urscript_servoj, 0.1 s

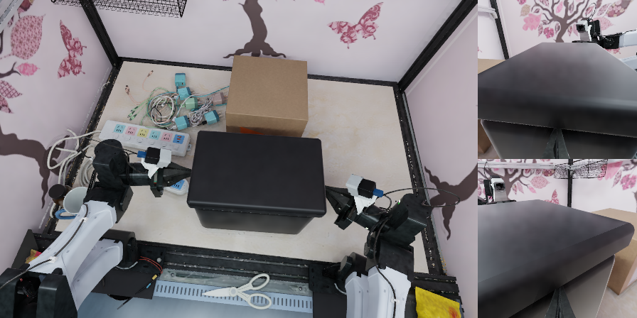R joints -19 25 14 -7 -78 -16, 182 -191 215, 50 86 -6, 86 -50 -1, 0. L joints -1 51 17 23 80 11, 189 133 215, 16 -99 -5, -99 -16 0, 0. Camera -82 0 841, 46 3 -89, 10 -99 2
servoj([-0.3245, 0.4290, 0.2520, -0.1136, -1.3563, -0.2744]) # right
rq_move(255) # right
servoj([-0.0158, 0.8863, 0.2911, 0.4048, 1.3910, 0.1865]) # left
rq_move(255) # left

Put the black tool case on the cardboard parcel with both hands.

servoj([-0.3591, 0.4422, 0.2480, -0.1369, -1.3740, -0.3300]) # right
servoj([0.0127, 0.8549, 0.2775, 0.3066, 1.4075, 0.2590]) # left
